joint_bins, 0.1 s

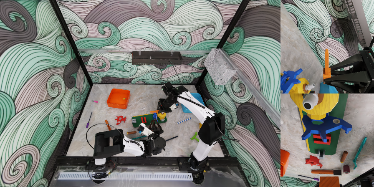R joints 27 103 94 -70 -23 104, 302 -80 177, 0 42 -91, -97 -24 -11, 18. L joints -81 106 48 50 -81 -72, 219 -39 189, 100 0 -1, 0 -44 90, 27. Camera -135 54 887, 65 0 -76, 1 -100 1

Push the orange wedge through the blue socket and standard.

128 128 128 128 128 128 0 134 130 131 129 133 130 70
